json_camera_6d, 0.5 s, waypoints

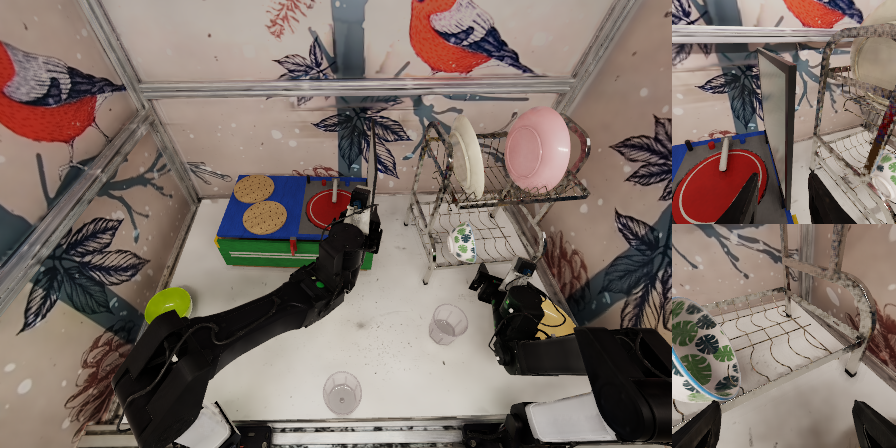R 429 129 782, 32 -55 77, 94 30 -18, 90. L 65 -32 664, 30 -70 65, 95 23 -19, 35. Camera 797, -1 -64 -77
{"right": {"position": [0.429, 0.129, 0.782], "rotation": [0.137, -0.778, -0.613, 0.936, 0.305, -0.177], "gripper": 0.090}, "left": {"position": [0.065, -0.032, 0.664], "rotation": [0.017, -0.677, -0.735, 0.953, 0.234, -0.193], "gripper": 0.035}}

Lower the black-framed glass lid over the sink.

{"right": {"position": [0.429, 0.129, 0.782], "rotation": [0.137, -0.777, -0.614, 0.936, 0.305, -0.177], "gripper": 0.090}, "left": {"position": [0.071, -0.038, 0.662], "rotation": [-0.007, -0.641, -0.768, 0.956, 0.221, -0.194], "gripper": 0.034}}
